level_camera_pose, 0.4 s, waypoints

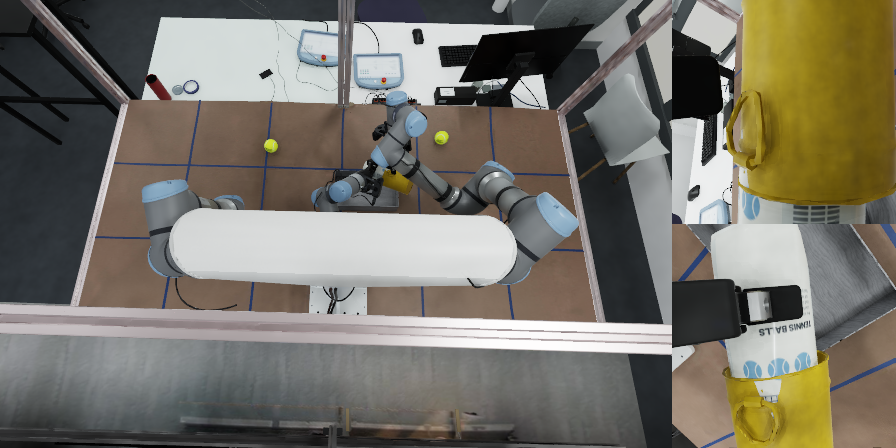R 266 1273 633, 18 88 -43, 64 23 74, 88. L 183 1345 656, 56 59 58, -14 76 -64, 72. Camera 1581, 0 96 29, 100 0 0
R566818408518588457564523574088 L546836414556559558486576436072

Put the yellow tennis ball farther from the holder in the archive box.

R583825443503596473594506534088 L531853418518581556498557418032
